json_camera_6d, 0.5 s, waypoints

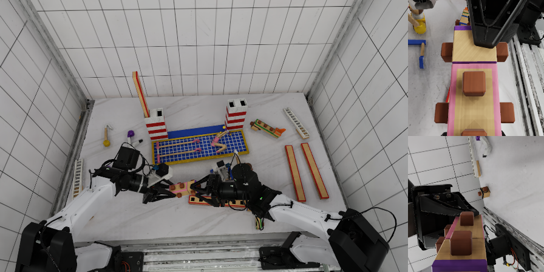R -24 184 805, -94 8 34, 30 68 67, 54. L -108 188 816, 88 30 37, 6 70 -71, 31. Camera 933, 0 -55 -83
{"right": {"position": [-0.024, 0.184, 0.805], "rotation": [0.179, -0.730, 0.660, 0.298, 0.680, 0.670], "gripper": 0.054}, "left": {"position": [-0.108, 0.188, 0.816], "rotation": [0.475, -0.645, -0.599, 0.058, 0.702, -0.710], "gripper": 0.031}}

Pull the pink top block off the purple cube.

{"right": {"position": [-0.031, 0.173, 0.802], "rotation": [0.196, -0.738, 0.646, 0.282, 0.673, 0.683], "gripper": 0.053}, "left": {"position": [-0.108, 0.188, 0.816], "rotation": [0.474, -0.645, -0.600, 0.057, 0.702, -0.710], "gripper": 0.000}}
